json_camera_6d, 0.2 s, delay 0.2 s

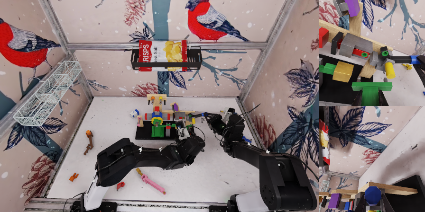R 251 50 811, -41 -50 76, 43 63 64, 18. L 144 123 784, 16 -52 84, 90 -28 -34, 19. Camera 802, -2 -70 -72
{"right": {"position": [0.251, 0.050, 0.811], "rotation": [0.806, -0.590, 0.048, 0.427, 0.635, 0.644], "gripper": 0.018}, "left": {"position": [0.144, 0.123, 0.784], "rotation": [-0.411, -0.809, -0.421, 0.898, -0.278, -0.342], "gripper": 0.019}}

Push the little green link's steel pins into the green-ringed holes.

{"right": {"position": [0.252, 0.050, 0.811], "rotation": [0.805, -0.591, 0.047, 0.428, 0.634, 0.644], "gripper": 0.005}, "left": {"position": [0.146, 0.115, 0.779], "rotation": [-0.458, -0.785, -0.416, 0.874, -0.313, -0.371], "gripper": 0.006}}
